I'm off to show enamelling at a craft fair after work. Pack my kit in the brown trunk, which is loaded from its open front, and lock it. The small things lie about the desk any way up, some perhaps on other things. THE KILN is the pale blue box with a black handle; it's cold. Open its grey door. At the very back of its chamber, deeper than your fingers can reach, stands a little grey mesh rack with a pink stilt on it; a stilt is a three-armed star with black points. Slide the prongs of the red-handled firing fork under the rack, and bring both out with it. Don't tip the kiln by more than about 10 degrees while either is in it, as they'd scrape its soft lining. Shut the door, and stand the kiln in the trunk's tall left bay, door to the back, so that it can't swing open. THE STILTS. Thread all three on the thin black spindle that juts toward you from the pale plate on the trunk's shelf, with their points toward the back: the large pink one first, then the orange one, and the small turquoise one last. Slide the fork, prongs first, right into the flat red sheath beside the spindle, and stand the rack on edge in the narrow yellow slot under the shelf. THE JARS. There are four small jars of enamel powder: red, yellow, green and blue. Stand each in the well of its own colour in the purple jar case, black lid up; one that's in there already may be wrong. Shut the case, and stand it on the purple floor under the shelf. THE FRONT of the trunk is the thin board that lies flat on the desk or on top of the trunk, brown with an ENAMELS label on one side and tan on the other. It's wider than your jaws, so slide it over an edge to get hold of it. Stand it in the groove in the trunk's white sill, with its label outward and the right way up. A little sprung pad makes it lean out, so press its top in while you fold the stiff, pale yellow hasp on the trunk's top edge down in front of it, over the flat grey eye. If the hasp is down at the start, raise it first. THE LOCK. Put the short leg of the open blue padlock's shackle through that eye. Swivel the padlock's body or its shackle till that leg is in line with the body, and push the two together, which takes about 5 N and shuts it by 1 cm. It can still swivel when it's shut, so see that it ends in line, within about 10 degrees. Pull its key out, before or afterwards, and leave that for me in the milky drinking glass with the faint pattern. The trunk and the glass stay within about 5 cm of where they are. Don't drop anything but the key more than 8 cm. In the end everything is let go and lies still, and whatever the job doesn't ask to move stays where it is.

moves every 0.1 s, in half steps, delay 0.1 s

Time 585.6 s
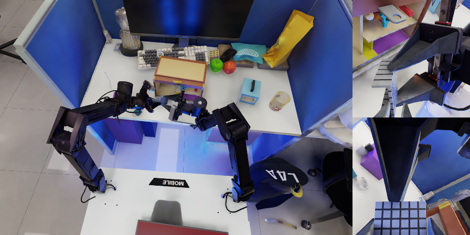C561 R487700386406499534518414548046 L485698383582545534551467421013

L503500516
L501498512
L499500510
L499500510
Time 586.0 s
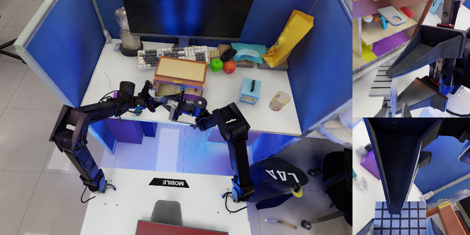C561 R487700386406499534518414548046 L486698384582545535552467421013

L499500510
L499500510
L498500506
L500500504500498500487
L500500502498500500487
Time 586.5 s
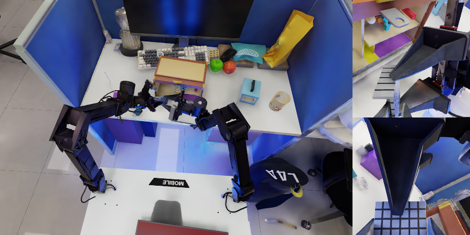C561 R487700386406499534518414548046 L486698385582545536553468421003

hold
hold
hold
hold
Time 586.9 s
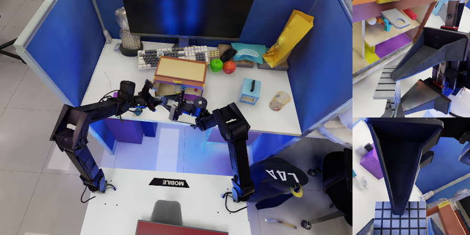C561 R487700386406499534518414548046 L486698385582545536553467421003

hold
hold
hold
R500500500500500500514
R500500500500500500512
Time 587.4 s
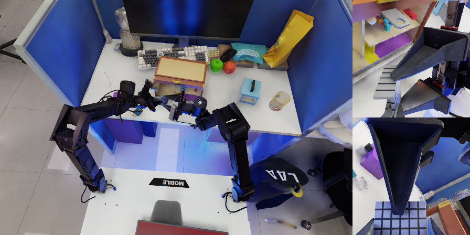C561 R487700386406499534518414548049 L486698385582546536553467422003

R500500500500500500508
hold
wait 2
R512502495
R526502491
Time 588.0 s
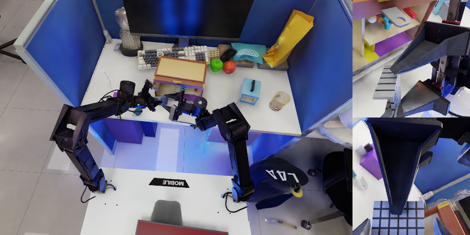C561 R487700386406499534518414548056 L486698385582546535553466422003

R541500486
R549494483
R529494488
R510494493
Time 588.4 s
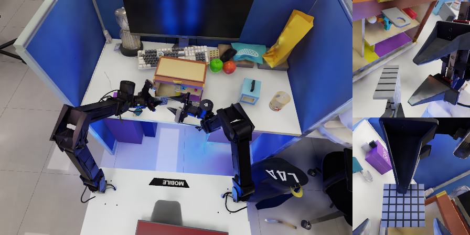C561 R495700383406499534518414548056 L486698385582546535553467422003

R500498496
hold
hold
hold
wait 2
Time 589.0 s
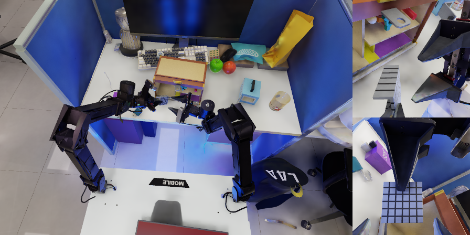C561 R495700383406499534518414548056 L486698385582545535553467422003

hold
R516496493492510506500 L502502500504494500498
R531492486485520511500 L502504502508490500498
R571478474471538522500 L508510504514476501498
R604468462462552530500 L515510509520466501498
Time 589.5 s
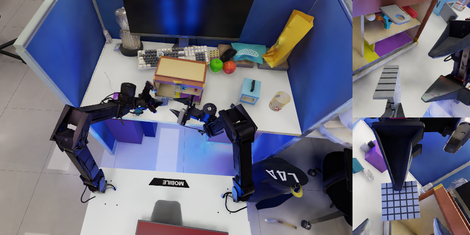C561 R501699378410498544529421554056 L487700384579544542557470424003

R622460457460556534500 L525518511528456500498
R626458457462554532500 L527522517532450500498
R628462457462552530500 L529528518532446500498
R628470455460550530500 L527528519532444498498
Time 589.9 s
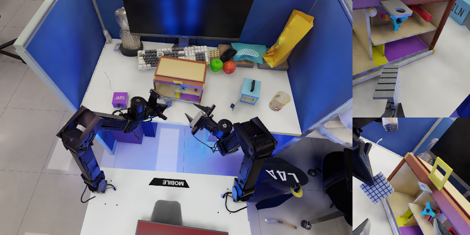C561 R524690368432496573562444555056 L494707384564537567576484437003

R628480455457550528500 L525526517534444498498
R626484453455550528500 L523524515534444498498
R626492451451550529500 L515514513530448498498
R627502449448550529500 L509506512526454497498
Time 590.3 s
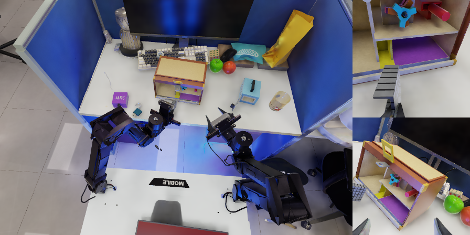C561 R548679358458501591586468540056 L501715384540522589592495460003

R625510447442552531500 L501504512522462499498
R621506445440554535500 L496506508518468499498
R584512459450542531500 L495500510514474501498
R545518474461530524500 L495498514510480501498
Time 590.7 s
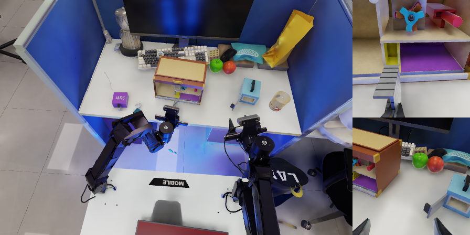C561 R570676349488523596599495514056 L503716386523511597597498477003

R519516489479516513500 L493496520506486502498
R512508497490510505500 L493500524502492502498
R504504500 L495500526
L495504526
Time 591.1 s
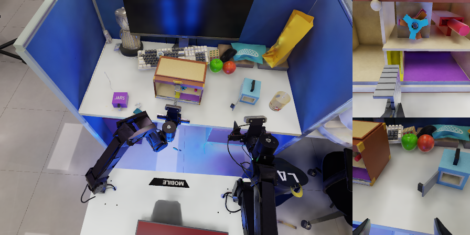C561 R572678347493531595600502507056 L504715390518508598598497482003

L497506520
L497506514
L494506508
L494506502
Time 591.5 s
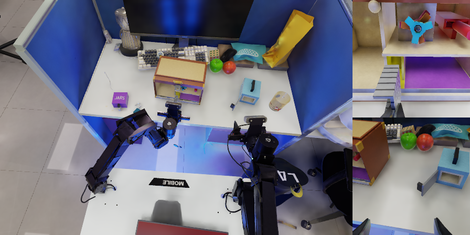C561 R572678347493532595600502507056 L504715393518508598598497482003

L494504500
L494504500
L494504500
L494504500
L494502500
L496502500
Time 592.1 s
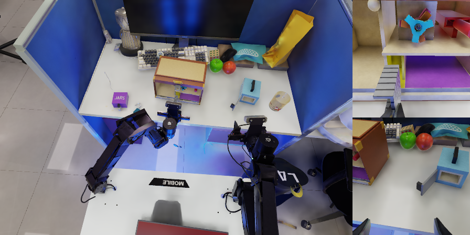C561 R572678347493532594600502506056 L504716393518509598598498482003

hold
hold
hold
hold
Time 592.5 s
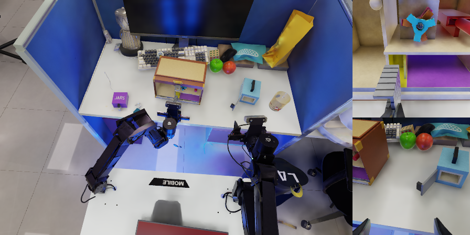C561 R572678347493532594600502506056 L504716393517509598599499483003

L500502502
L500502504502498502498
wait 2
L502496506
L503496512
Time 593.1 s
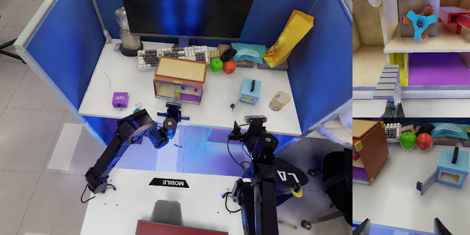C561 R572678347493532594600502506056 L504717394516509598599500484003

L503496514
L503498516
L503502514
L505504512
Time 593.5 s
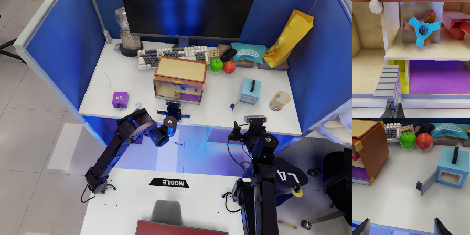C561 R572678347493532594600502506056 L504716397515508599599499485003

L507504514
L505502512
L505502512
L505502514
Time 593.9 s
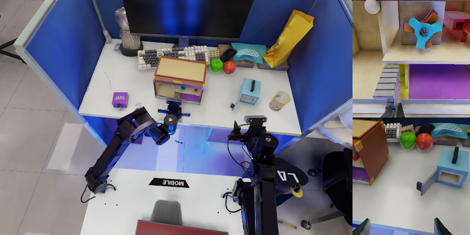C561 R572678347493532594600502506056 L504716399515508599599499485003

L505502512
L505504512
L507502514
L505502514
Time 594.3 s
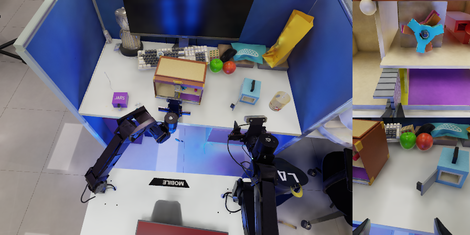C561 R572678347493532594600502506056 L505716401515508598599499485003

L505502514
L505502514
L505502512
L505502512
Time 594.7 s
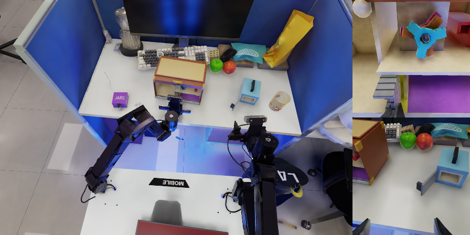C561 R572678347493532594600502506056 L505716404515508599599499485003

L505502514
L505502512
L505502514
L505502514
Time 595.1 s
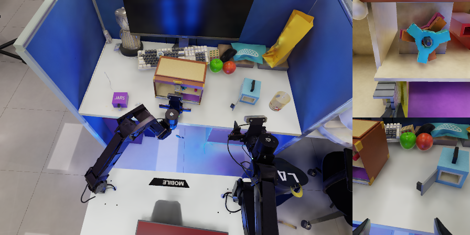C561 R572678347493532594600502506056 L506716406515508598599499485003

L505502512
L505504512
L505506514
L505508514
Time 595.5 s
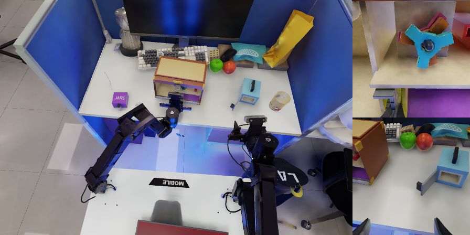C561 R572678347493532594600502506056 L506716408516508598599499484003

L505508510
L504504506500502500514
L502502502500502500508
hold
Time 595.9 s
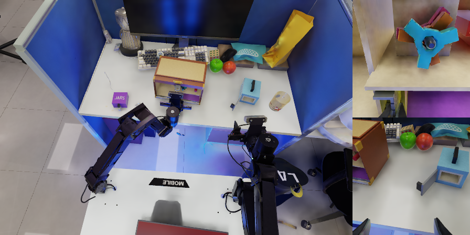C561 R572678347493532594600502506056 L506717410516508598599500484012

hold
hold
hold
hold
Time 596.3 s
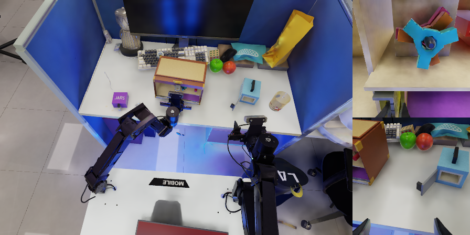C561 R572678347493532594600502506056 L506717410516508598599500484011

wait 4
L497498480
L494496462
L471490444498498500500
L444482437496494498500
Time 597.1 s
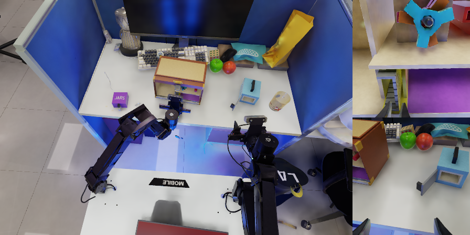C561 R572678347493532594600502506056 L502719401517511598599502483011

L403486451492490496504
L378492463490490497500
L364494471488490495507
L368494469490490495505
